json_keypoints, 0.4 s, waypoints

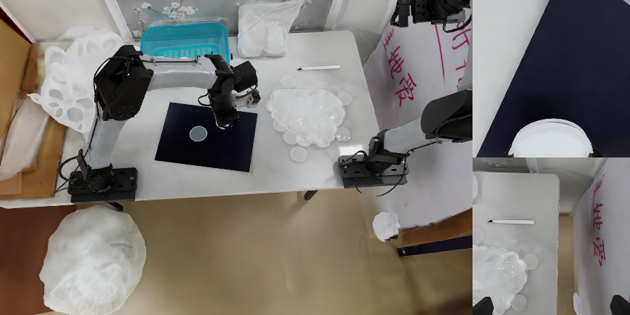R 268 -442 319, 47 2 -88, 3 -100 0, 95. L 188 34 17, 1 0 -100, -96 -28 -1, 50. Camera -286 13 872, 37 -1 -93, -6 -100 -1
{"right": {"points": [211.2, -444.6, 425.1, 265.9, -385.2, 319.5, 269.5, -499.7, 319.1]}, "left": {"points": [186.8, 34.6, 137.4, 154.1, 24.5, 17.1, 221.5, 44.1, 17.6]}}

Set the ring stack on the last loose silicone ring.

{"right": {"points": [211.1, -444.6, 425.1, 265.8, -385.1, 319.5, 269.4, -499.7, 319.1]}, "left": {"points": [167.4, 78.2, 171.0, 145.4, 57.6, 51.1, 197.7, 84.7, 51.3]}}
